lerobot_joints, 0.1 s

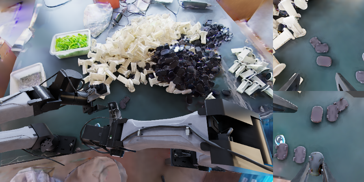R joints 87 96 59 -39 26 64, 84 20 56, 44 19 -88, 34 -94 -3, 26. L joints -39 60 28 -17 18 27, 189 99 85, 29 -62 -73, -94 -33 -9, 63. Camera -50 -91 632, 48 8 -87, 9 -99 -4
{"right_j1.pos": 87.4, "right_j2.pos": 96.3, "right_j3.pos": 59.3, "right_j4.pos": -38.5, "right_j5.pos": 26.1, "right_j6.pos": 64.3, "right_grip.pos": 29, "left_j1.pos": -38.7, "left_j2.pos": 60.2, "left_j3.pos": 27.8, "left_j4.pos": -16.5, "left_j5.pos": 18.3, "left_j6.pos": 27.2, "left_grip.pos": 69}

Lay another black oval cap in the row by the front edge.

{"right_j1.pos": 88.5, "right_j2.pos": 99.4, "right_j3.pos": 61.0, "right_j4.pos": -41.0, "right_j5.pos": 29.3, "right_j6.pos": 72.6, "right_grip.pos": 18, "left_j1.pos": -40.4, "left_j2.pos": 64.9, "left_j3.pos": 27.4, "left_j4.pos": -5.2, "left_j5.pos": 20.2, "left_j6.pos": 25.4, "left_grip.pos": 69}
